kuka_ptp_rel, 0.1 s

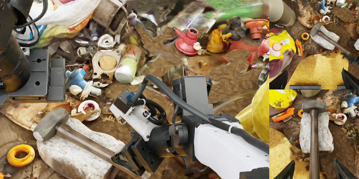R joints 3 80 45 -22 -36 -40, 322 -56 153, 43 61 -67, 82 -58 0, 68. L joints -16 78 100 -85 -6 -14, 276 113 348, 48 -1 -88, 0 -100 1, 92. Camera -125 -2 735, 72 -10 -69, -7 -100 6

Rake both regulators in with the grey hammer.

R: PTP_REL {A1 0.50, A2 1.54, A3 -0.96, A4 2.58, A5 0.18, A6 0.39}
R: GRIP(66.0)
